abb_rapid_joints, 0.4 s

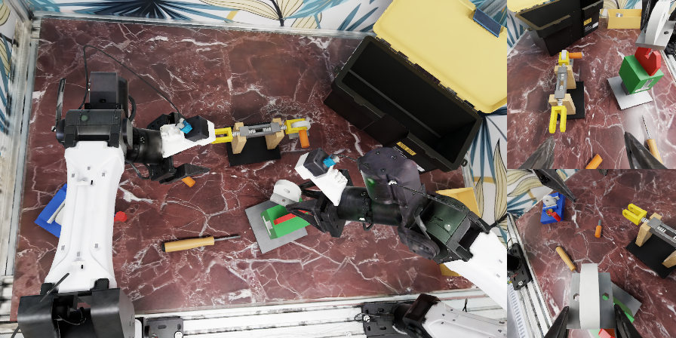R joints 42 82 74 -41 -21 -1, 250 1 231, 20 68 -71, 81 -52 -28, 40. L joints 2 100 85 -68 58 82, 345 172 207, 7 -84 -54, -100 -9 1, 66. Camera 153 197 857, 23 -18 -96, -4 -98 17
T_ROB_R: MoveAbsJ [42.3,82.5,74.4,-40.6,-21.1,-1.5], vmax, fine, tool0;
T_ROB_R: g_MoveTo 40.0;
T_ROB_L: MoveAbsJ [1.7,100.3,85.2,-67.8,57.6,81.9], vmax, fine, tool0;
T_ROB_L: g_MoveTo 66.0;

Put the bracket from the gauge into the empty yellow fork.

T_ROB_R: MoveAbsJ [31.1,100.1,68.4,6.0,-57.3,-23.4], vmax, fine, tool0;
T_ROB_R: g_MoveTo 0.0;
T_ROB_L: g_MoveTo 66.1;
